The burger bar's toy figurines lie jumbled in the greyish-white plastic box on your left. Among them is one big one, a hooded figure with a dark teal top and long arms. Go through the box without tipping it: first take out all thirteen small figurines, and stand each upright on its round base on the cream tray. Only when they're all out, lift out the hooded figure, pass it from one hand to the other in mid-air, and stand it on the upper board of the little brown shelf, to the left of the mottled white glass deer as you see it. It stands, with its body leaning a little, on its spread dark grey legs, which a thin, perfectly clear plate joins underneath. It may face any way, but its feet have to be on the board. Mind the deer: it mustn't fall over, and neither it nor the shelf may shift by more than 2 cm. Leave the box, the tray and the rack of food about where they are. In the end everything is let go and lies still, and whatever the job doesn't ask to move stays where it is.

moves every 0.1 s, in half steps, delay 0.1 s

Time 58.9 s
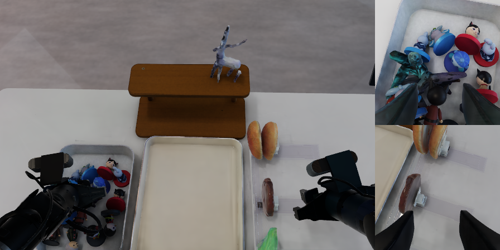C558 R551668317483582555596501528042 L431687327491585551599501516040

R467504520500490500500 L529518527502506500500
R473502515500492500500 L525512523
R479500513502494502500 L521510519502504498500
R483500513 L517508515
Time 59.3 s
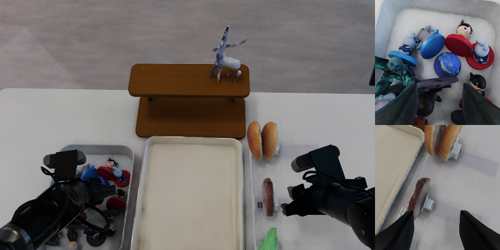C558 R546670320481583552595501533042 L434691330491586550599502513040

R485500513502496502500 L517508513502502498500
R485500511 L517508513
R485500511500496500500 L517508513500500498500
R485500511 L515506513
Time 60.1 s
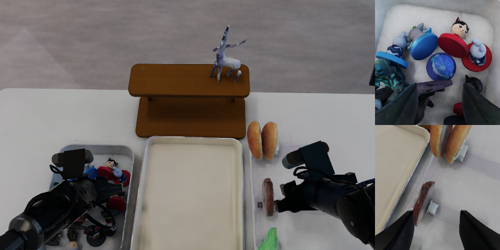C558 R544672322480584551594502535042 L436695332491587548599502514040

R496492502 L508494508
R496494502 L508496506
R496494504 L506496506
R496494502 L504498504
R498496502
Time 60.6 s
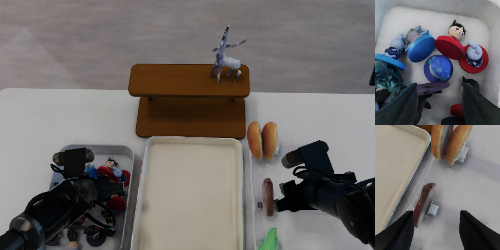C558 R543671322479583551594502535042 L437694332492587549599501513040

hold
hold
hold
L498514508500512498500
L495528518500522498500
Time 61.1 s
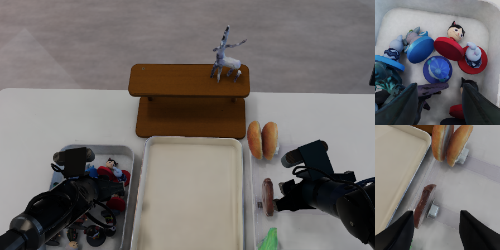C558 R543671322479583551594502535042 L438694333493586550599501512040

L491544524500530498500
L489556525498530498500
L491554520498520498500
L495546518498510500500
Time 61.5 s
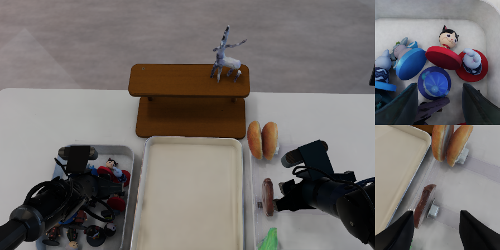C558 R543671322479583551594502535042 L437700338502586551600500496040

L495532510
L494522506
L492512502
L492506500
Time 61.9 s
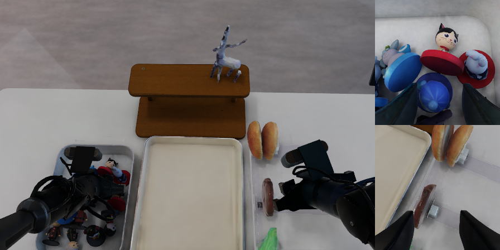C558 R543671322479583552594502535042 L438706340504587550600500492040

L492502500
L492502498
L494502498
L494502498
L494502498500498498460
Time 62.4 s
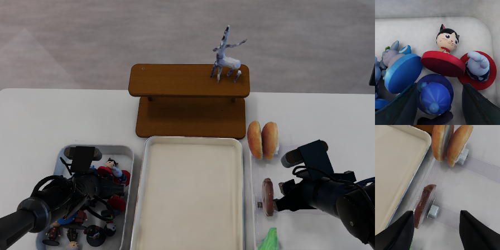C558 R543671322479583552594502535042 L437706340503586550600500493040

L496502498500498500460
L498502496500500500475
L500502496498500500475
L500502496498500500475
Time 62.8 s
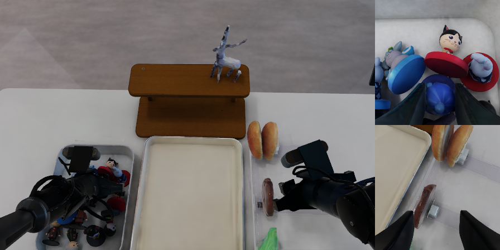C558 R543671322479583552594502535042 L437706340503586551600500494026

L500490496
L500478496
L498454498
L498430502
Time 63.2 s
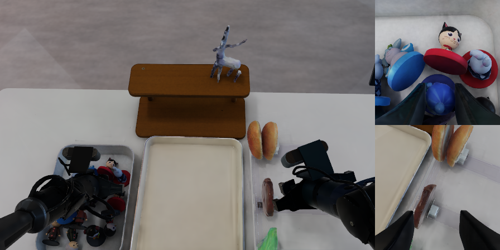C558 R543671322479583552594502535042 L437705339503587549600500493026

L510412509504504500490
L523406513504508500490
L545424522506516498490
L568444529506522498490
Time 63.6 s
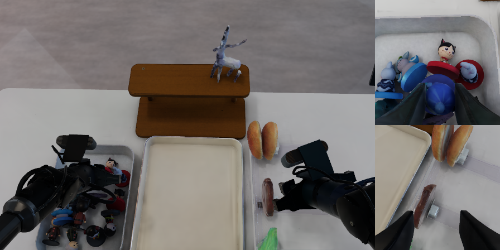C558 R543671322479583552594502535042 L438693341504586550600500492026

L578458532506526498490
L582474536502526500490
L584486536500526500490
L586494536500526500490
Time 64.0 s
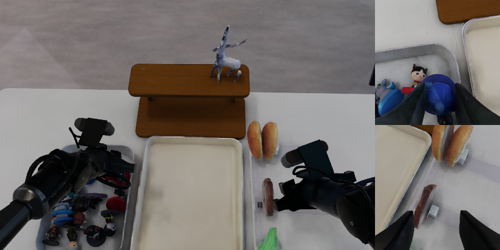C558 R543671322479583552594502535042 L450687347512585552598500478026

L563494525500518500490
L563502525500518500490
L570508529498520500490
L576510532498522500490
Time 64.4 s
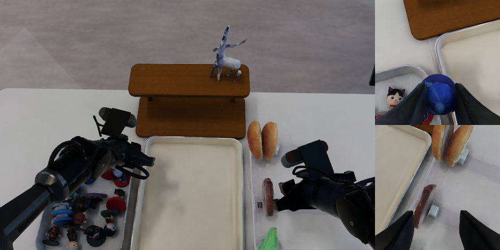C558 R543671322479583552594502535042 L460688352517585550595500468026

L563506523498518500490
L551510517498514500490
L543516514498510500490
L537516512498510500490
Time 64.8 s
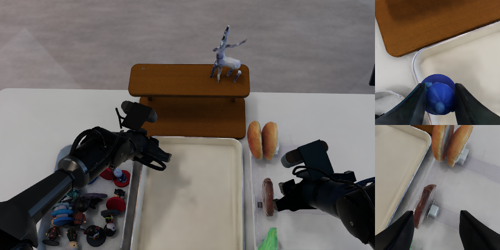C558 R543671322479583552594502535042 L469691356521586547591500459026

L533514510500508500490
L531508510502508498490
L528502509502506498490
L527498511504506496490
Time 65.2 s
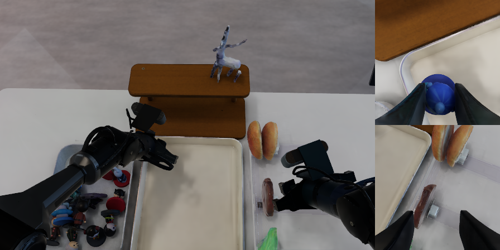C558 R543671322479583552594502535042 L472696357521587544590501456026

L522498509504504496490
L518500509504504496490
L518502507
L516500507
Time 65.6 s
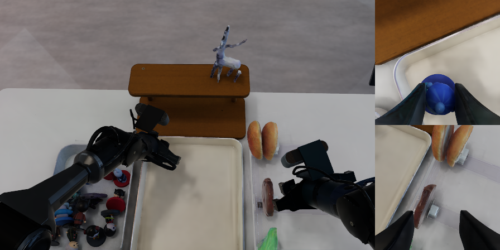C558 R543671322479583552594502535042 L474698358522587544589500455026

L514494505
L512492503
L512490503
L512490503
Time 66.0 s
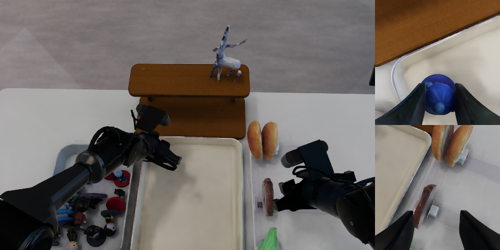C558 R543671322479583552594502535042 L474699358522587544589500455026

L512492503
L510492503
L508492504
L504494502
L502496502
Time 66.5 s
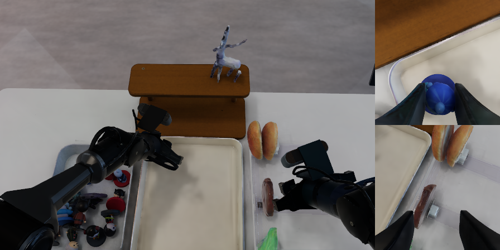C558 R543671322479583552594502535042 L475698358524586545589500454026

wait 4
L504514500
L508530502
L508540500
L504546498
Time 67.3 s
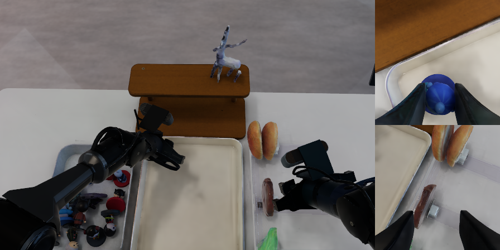C558 R543671322479583552594502535042 L477699359525585546589499453026

L500540496
L496530496
L496520494
L494514494
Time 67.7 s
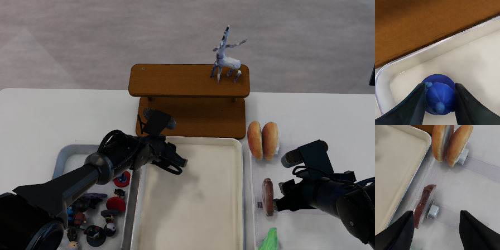C558 R543671322479583552594502535042 L478704359525585546589499454026

L494512494
L494512494
L494512494
L494512494
L496510494498500502516
L496506496500500502516
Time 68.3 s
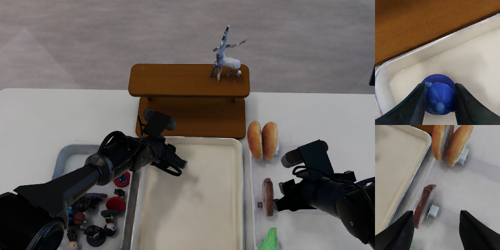C558 R543671322479583552594502535042 L477705359524586545589499454027

L498502500500500502513
hold
hold
hold
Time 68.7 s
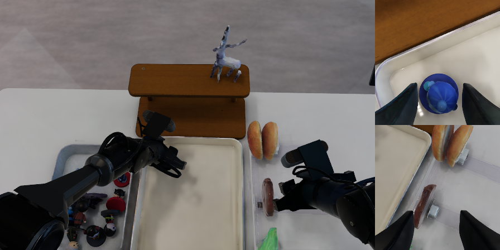C558 R543671322479583552594502535042 L477705359524586545589500454040

L500488496
L498476492
L491454482
L487432477
L478432465498510508500
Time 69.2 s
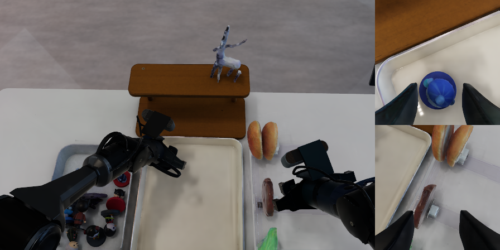C558 R543671322479583552594502535042 L476702358524586545589500454040

L472444455497518514500
L463466448495530524482
L457480444493536528482
L455486442493538528491
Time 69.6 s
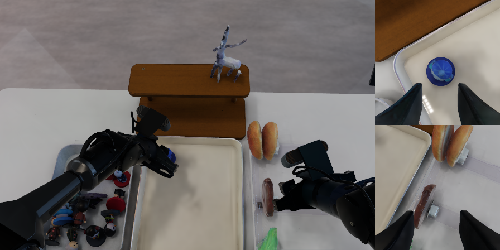C558 R543671322479583552594502535042 L473693352522588543583507444028

L453488442493540528500
L453486444493540528500
L451486444491540528500
L449486444491540526500
